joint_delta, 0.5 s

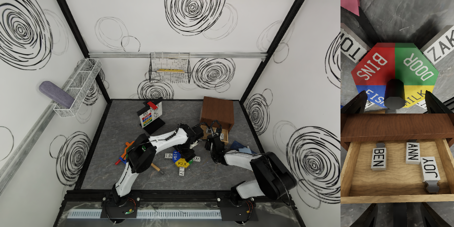R joints 24 83 26 9 28 28, 326 -241 43, 74 -18 -65, -25 -97 -2, 60. L joints -57 121 100 -70 1 -5, 224 -32 68, -2 1 -100, -78 -63 1, 85. Camera -137 52 894, 64 -1 -77, 0 -100 1

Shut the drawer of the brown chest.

R445643504803504391499 L500503509503494503501
